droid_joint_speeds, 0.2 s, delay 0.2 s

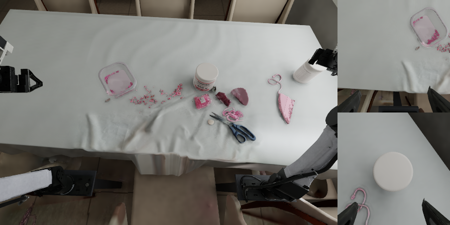R joints -27 129 122 -48 4 0, 507 -675 155, 49 -32 -81, -50 -87 4, 91. L joints 14 77 98 -85 8 10, 274 445 299, 46 -1 -89, 2 -100 3, 92. Camera -3 -6 712, 42 1 -91, 3 -100 0

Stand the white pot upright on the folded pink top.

[-0.04, 0.03, 0.03, 0.02, -0.08, -0.01, 0.00, 0.00, 0.00, 0.00, 0.00, 0.00, 0.00, 0.00]
